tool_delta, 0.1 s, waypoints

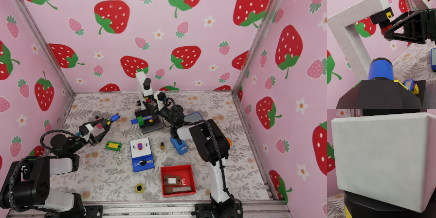R -83 660 613, -77 -19 61, 62 0 79, 52. L -287 676 464, 76 -9 64, 62 39 -68, 56. Camera 884, 0 77 64, 100 1 0

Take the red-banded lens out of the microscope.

R498502500498500500499 L500500500500500500459
